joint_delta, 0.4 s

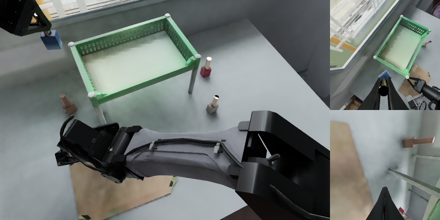R joints 65 120 83 -21 27 -46, 275 110 59, 59 22 -77, 76 15 63, 0. L joints -8 104 119 -72 17 24, 424 203 306, 46 -36 -81, -60 -80 1, 14. Camera 21 -6 629, 50 -6 -86, -7 -100 3

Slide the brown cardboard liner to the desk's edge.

R508543539478519472500 L500500500500500500486
